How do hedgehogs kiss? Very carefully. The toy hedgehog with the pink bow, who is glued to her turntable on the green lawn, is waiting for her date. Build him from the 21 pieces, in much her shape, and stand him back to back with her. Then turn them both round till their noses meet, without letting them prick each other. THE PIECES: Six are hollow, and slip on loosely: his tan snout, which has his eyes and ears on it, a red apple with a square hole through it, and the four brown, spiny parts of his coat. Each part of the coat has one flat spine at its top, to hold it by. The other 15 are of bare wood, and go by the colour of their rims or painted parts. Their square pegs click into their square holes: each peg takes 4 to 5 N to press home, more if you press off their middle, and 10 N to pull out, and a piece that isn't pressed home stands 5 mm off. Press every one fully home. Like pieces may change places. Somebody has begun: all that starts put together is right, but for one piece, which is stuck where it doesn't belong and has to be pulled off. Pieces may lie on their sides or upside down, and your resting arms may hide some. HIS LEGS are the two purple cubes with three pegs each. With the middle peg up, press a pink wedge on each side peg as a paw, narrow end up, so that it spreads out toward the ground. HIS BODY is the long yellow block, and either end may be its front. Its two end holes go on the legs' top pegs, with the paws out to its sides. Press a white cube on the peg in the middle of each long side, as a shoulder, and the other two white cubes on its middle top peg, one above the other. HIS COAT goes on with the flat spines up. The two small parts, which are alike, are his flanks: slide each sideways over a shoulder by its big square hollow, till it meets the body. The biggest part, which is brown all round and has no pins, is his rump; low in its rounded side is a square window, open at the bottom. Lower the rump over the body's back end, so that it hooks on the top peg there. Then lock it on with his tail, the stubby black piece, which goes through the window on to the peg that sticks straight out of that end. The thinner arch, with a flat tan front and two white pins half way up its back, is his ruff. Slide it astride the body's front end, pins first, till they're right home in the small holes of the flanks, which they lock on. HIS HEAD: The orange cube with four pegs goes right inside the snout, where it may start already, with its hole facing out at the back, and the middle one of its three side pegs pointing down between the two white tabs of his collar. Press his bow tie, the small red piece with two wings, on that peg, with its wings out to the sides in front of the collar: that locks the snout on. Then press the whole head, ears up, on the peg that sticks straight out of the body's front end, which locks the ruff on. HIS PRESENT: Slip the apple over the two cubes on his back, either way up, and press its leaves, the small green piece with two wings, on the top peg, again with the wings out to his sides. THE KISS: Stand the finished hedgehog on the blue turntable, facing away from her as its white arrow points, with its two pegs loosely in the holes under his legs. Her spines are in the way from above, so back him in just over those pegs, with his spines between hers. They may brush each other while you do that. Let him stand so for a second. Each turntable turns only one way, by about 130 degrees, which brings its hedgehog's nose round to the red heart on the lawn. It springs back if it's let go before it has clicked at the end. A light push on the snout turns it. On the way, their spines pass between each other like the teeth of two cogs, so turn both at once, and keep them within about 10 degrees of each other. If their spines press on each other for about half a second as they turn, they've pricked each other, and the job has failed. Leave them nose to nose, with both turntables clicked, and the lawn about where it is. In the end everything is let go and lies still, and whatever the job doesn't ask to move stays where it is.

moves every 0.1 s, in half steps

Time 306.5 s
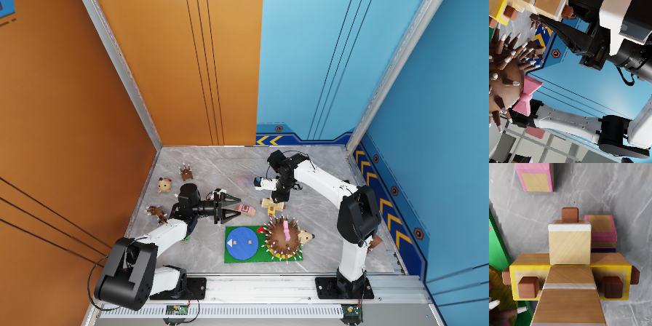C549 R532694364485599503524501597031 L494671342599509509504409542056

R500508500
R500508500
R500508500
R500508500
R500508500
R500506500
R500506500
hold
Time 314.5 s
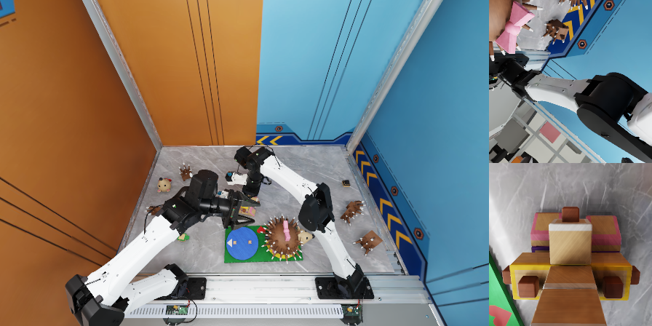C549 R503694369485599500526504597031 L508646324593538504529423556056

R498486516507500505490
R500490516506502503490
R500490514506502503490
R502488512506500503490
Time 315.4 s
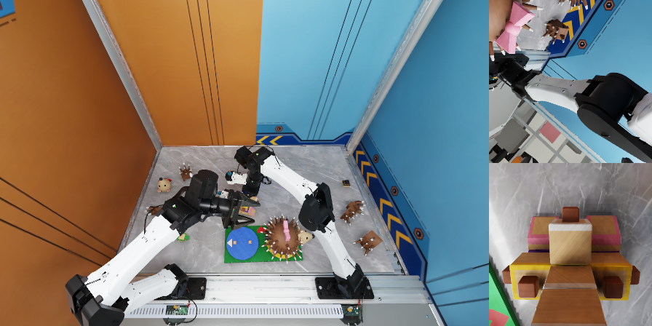C549 R502694370484599502526503597031 L508646324593538504529423556056

R501490510
R503490508
R501490506
R501490506
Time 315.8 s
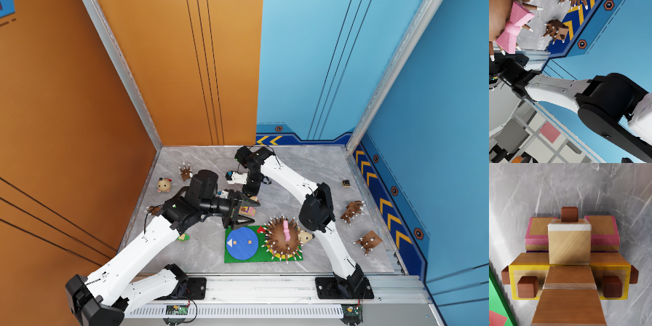C549 R502694371483599502526503596031 L508646324593538504529423556056

R501488506
R501490506
R501490506
R501488506
R501488506
R501490506
R501488506
R503490504
R504492501
R505492503
R505492503
R505492503
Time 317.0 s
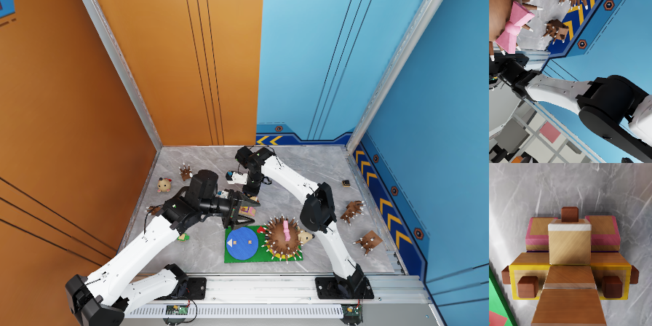C549 R502694371483598502526502596031 L508646324593538504529423556056

R505492503
R505492503
R504492501
R504492501
R502492502
R502492502
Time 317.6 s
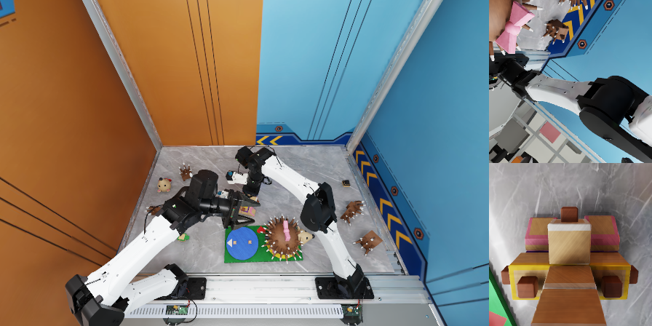C549 R502694371482598503526502597031 L508646324593538504529423556056

R502492502
R502492502
R502492502
R502492502
R504492501
R504492501
R504492501
R504492501
R504492501
R504494501
R504494499
R502494498
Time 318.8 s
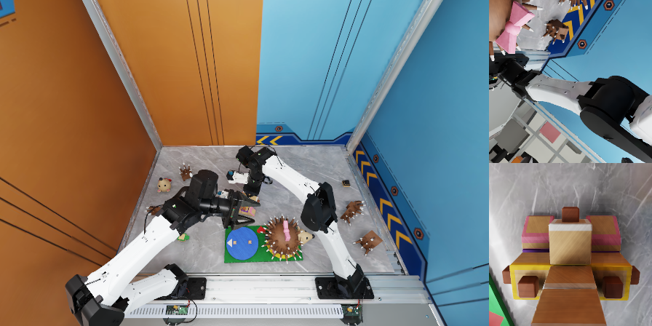C549 R503694371483598503526501597031 L508646324593538504529423556056

R500494498
R499494496
R499494496
R499494496
R499494496
R499494496
R499494496
R497494496
R497494496
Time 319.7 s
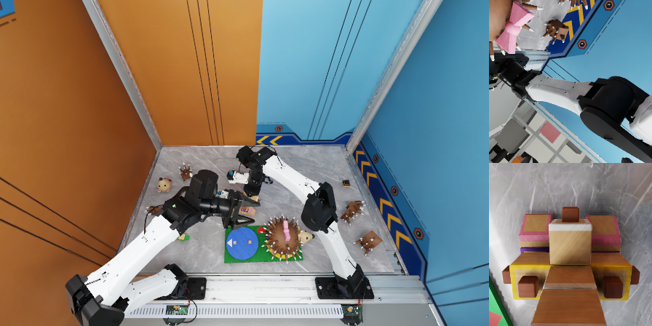C549 R504694372483599504526500597031 L508646324593538504529423556056

R497494496
R497494496
R495492493
R490490489
R491490491
R491490493
R491490495
R491490495
R491490495
R491490495
R491490495
R493490495
R491490495
R491490495
R491490495
R491490495
R491490495
R491490493
R491490491
R491490491
R491490491
R493490491
R493490491
R493490491
R491490491
R490490489
R491490491
R491490493
R491490495
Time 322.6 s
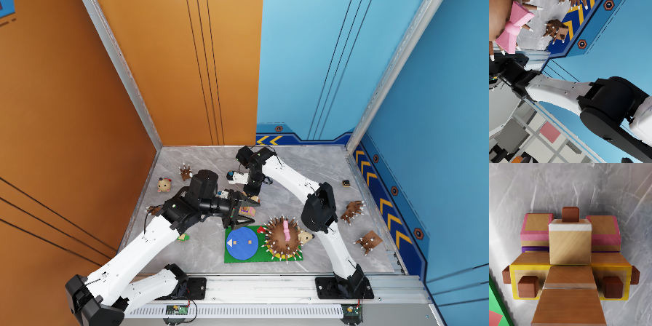C549 R504694371484599504526500597031 L508646324593538504529423556056

R493490495
R493490495
R494490497
R494490497
R493492495
R494494497
R494492497
R494494497
R494494497
R494494497
R494494497
R494492497
R494494497
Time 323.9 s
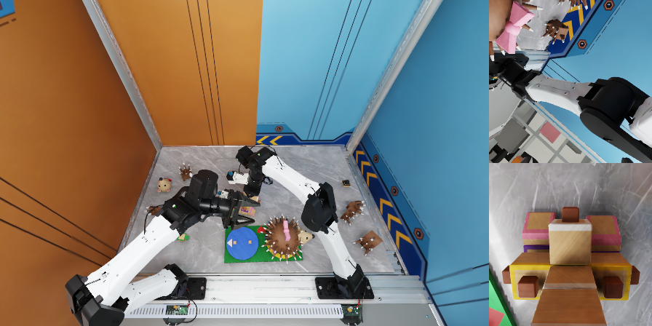C549 R504693371484599504526501597031 L508646324593538504529423556056

R494492497
R494494497
R494494497
R494494497
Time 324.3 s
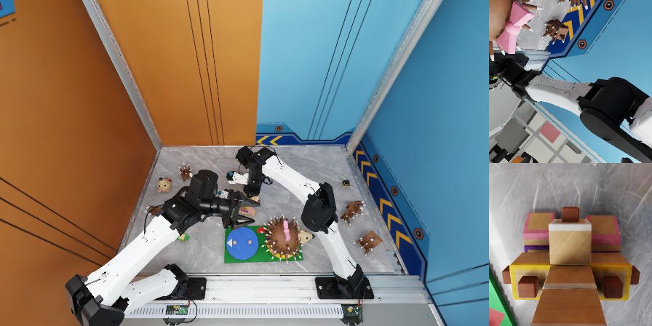C549 R504693371484599504526501597031 L508646324593538504529423556056

R494494497
R494494497
R496494499
R496494499
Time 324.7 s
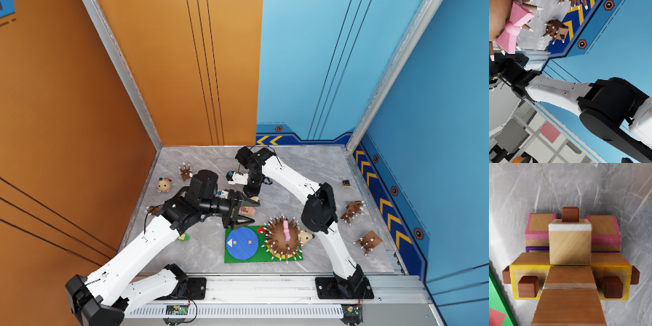C549 R503693370484599504526501597031 L508646324593538504529423556056

R496494501
R496494501
R496494501
R496500501498502500490
R496506501
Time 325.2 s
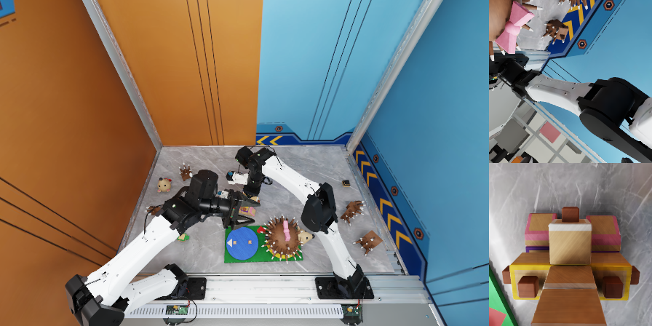C549 R503693370484599504526501597031 L508646324593538504529423556056

R496510501
R496516501496500499490
R498518500
R498518500
R496518501
R496518501
R496518501
R496518501
R496518501
R496518501
R496518501
R496518501
R496518501
R496518501
R496518501
R496518501
R496518501
